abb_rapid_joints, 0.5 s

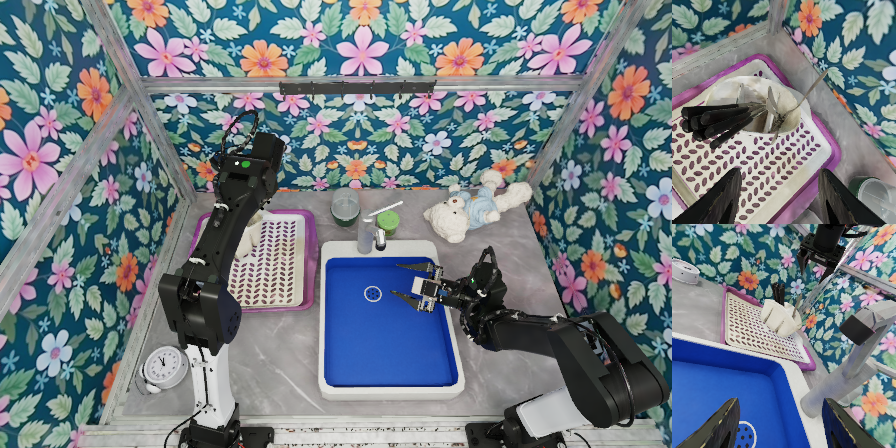R joints 17 87 25 57 -51 -37, 301 -75 176, 37 93 -7, 80 -27 54, 60. L joints -13 116 125 -71 -30 -61, 479 282 260, 51 40 -76, 77 -61 19, 57. Camera -109 70 892, 63 0 -78, -1 -100 -1
T_ROB_R: MoveAbsJ [17.2,86.5,25.3,56.5,-51.1,-37.1], vmax, fine, tool0;
T_ROB_R: g_MoveTo 59.8;
T_ROB_L: MoveAbsJ [-12.7,115.6,124.6,-70.6,-30.2,-60.5], vmax, fine, tool0;
T_ROB_L: g_MoveTo 57.2;

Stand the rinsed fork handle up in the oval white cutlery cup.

T_ROB_L: MoveAbsJ [-15.3,111.3,129.1,-80.3,-32.9,-63.8], vmax, fine, tool0;
T_ROB_L: g_MoveTo 60.2;
